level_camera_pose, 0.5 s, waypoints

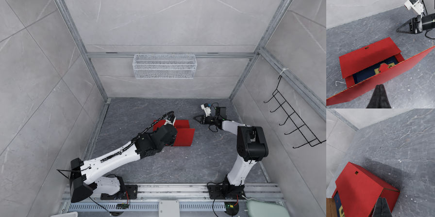R 238 784 560, -79 42 45, 61 66 44, 0. L 44 631 364, 36 60 72, 90 -1 -44, 0. Camera 889, 1 77 64, 100 -1 0
R559696390421542545561566544000 L511658341536560572590499456000

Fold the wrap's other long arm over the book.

R560696390421542545560566544000 L515653343528564571595492470000
